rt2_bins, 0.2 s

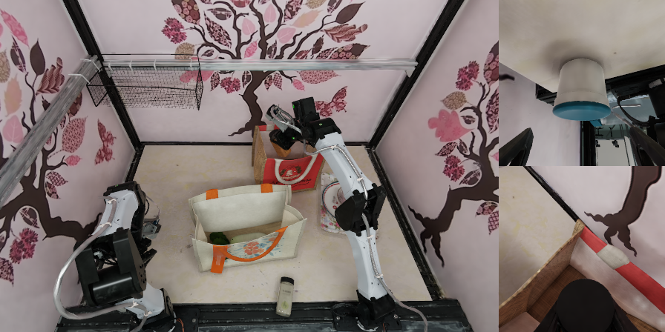R 557 -59 248, 58 46 -67, 73 -66 17, 43. L 143 417 120, -47 25 -85, -47 -88 -1, 95. Camera -124 68 896, 64 -3 -77, -2 -100 2

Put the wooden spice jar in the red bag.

0 130 128 110 129 135 137 171 128 128 128 128 128 128 1
